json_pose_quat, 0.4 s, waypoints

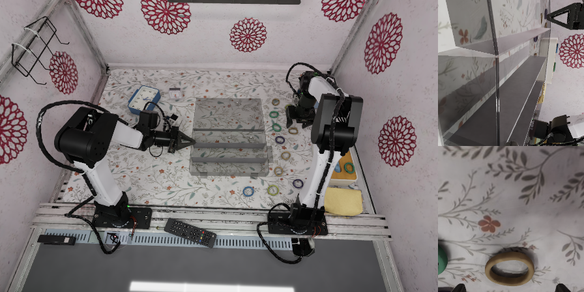R 394 -343 39, -1 0 -100, -1 -100 0, 60. L 289 81 54, 10 -94 -32, 3 -32 95, 0. Camera -178 -43 831, 50 2 -86, 3 -100 0
{"right": {"position": [0.394, -0.343, 0.039], "rotation": [0.000, -1.000, 0.005, 0.007], "gripper": 0.060}, "left": {"position": [0.289, 0.081, 0.054], "rotation": [0.580, 0.813, 0.041, 0.034], "gripper": 0.000}}

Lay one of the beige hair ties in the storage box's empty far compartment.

{"right": {"position": [0.397, -0.343, 0.014], "rotation": [0.004, -1.000, -0.006, 0.004], "gripper": 0.061}, "left": {"position": [0.290, 0.084, 0.045], "rotation": [0.564, 0.823, 0.053, 0.032]}}
